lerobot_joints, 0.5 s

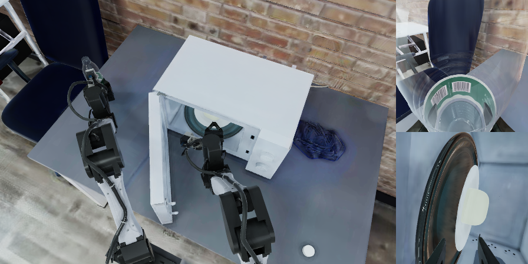R joints 40 129 73 35 18 -85, 491 160 85, 88 34 -33, 30 14 94, 36. L joints 45 143 93 38 1 0, 474 660 102, 70 69 -18, 70 -71 0, 55. Camera 2 -6 971, 44 21 -87, 43 -90 0
{"right_j1.pos": 39.6, "right_j2.pos": 128.9, "right_j3.pos": 73.2, "right_j4.pos": 34.9, "right_j5.pos": 17.6, "right_j6.pos": -84.8, "right_grip.pos": 39, "left_j1.pos": 45.5, "left_j2.pos": 142.5, "left_j3.pos": 93.4, "left_j4.pos": 38.4, "left_j5.pos": 0.9, "left_j6.pos": 0.0, "left_grip.pos": 60}

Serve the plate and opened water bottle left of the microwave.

{"right_j1.pos": 38.7, "right_j2.pos": 131.4, "right_j3.pos": 77.3, "right_j4.pos": 33.0, "right_j5.pos": 15.7, "right_j6.pos": -85.1, "right_grip.pos": 39, "left_j1.pos": 45.5, "left_j2.pos": 142.7, "left_j3.pos": 93.3, "left_j4.pos": 38.0, "left_j5.pos": 0.9, "left_j6.pos": 0.0, "left_grip.pos": 15}
